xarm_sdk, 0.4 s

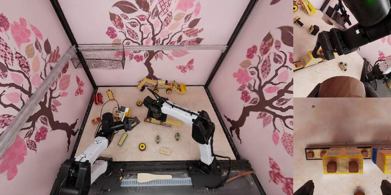R 315 -22 116, 25 -7 -97, -26 -97 0, 86. L 244 120 198, 33 -93 -15, -66 -34 67, 51. Camera -123 63 887, 63 -1 -77, -2 -100 0
right.set_servo_cartesian([315.1, -22.2, 115.5, 179.9, -15.1, -15.1])
right.set_gripper_position(789)
left.set_servo_cartesian([244.4, 119.9, 197.8, 102.8, -46.7, 9.9])
left.set_gripper_position(467)

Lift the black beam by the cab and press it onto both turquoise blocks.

right.set_servo_cartesian([324.1, -20.6, 88.7, 180.1, -14.9, -15.0])
right.set_gripper_position(798)
left.set_servo_cartesian([244.5, 119.9, 197.6, 102.8, -46.7, 9.9])
left.set_gripper_position(343)
